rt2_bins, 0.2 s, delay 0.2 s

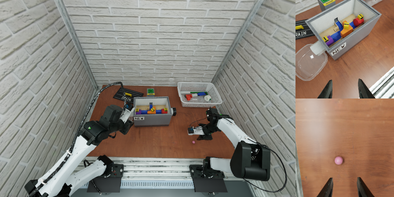R 195 -285 86, 4 23 -97, 100 1 4, 39. L 199 166 268, 58 -41 -70, -58 -81 0, 41. Camera -140 71 865, 65 -1 -76, 0 -100 2

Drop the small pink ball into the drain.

0 127 127 128 129 128 128 150 128 128 128 128 128 128 145
